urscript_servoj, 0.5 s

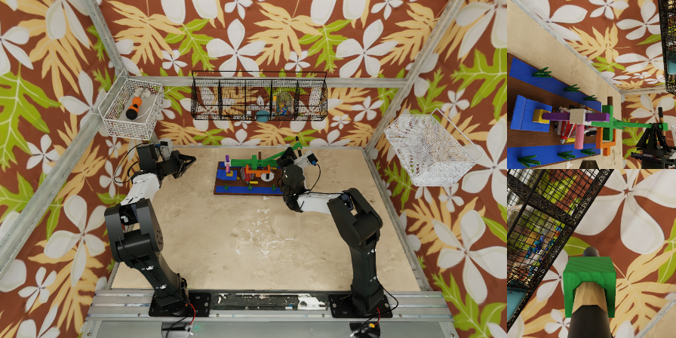R joints 32 120 70 58 41 51, 530 -93 212, 99 -14 9, 0 -57 -82, 12. L joints 17 102 74 -8 55 -42, 480 307 209, 68 -64 -34, 3 -44 90, 0. Camera -109 64 874, 63 0 -78, 0 -100 1
servoj([0.5644, 2.0959, 1.2304, 1.0072, 0.7084, 0.8955]) # right
rq_move(223) # right
servoj([0.3013, 1.7736, 1.2932, -0.1378, 0.9593, -0.7307]) # left
rq_move(255) # left

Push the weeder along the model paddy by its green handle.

servoj([0.5988, 2.1299, 1.2866, 0.9910, 0.7453, 0.8962]) # right
rq_move(255) # right
